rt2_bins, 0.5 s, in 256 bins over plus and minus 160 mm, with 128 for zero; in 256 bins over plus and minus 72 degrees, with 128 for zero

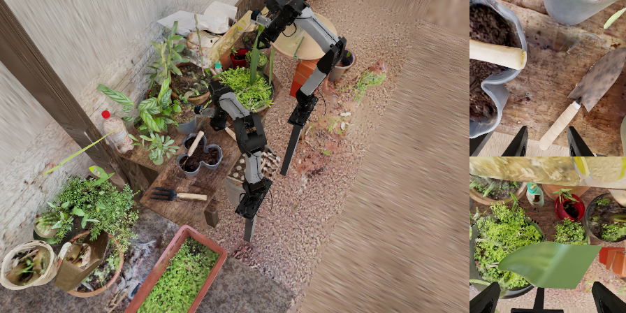R 273 -307 314, 47 3 -88, 2 -100 -2, 95. L 296 84 117, 19 4 -98, 26 -96 1, 42. Camera -176 762 1361, 23 -41 -88, -87 -49 0

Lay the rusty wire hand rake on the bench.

0 128 128 128 128 128 128 0 149 169 124 128 128 187 141
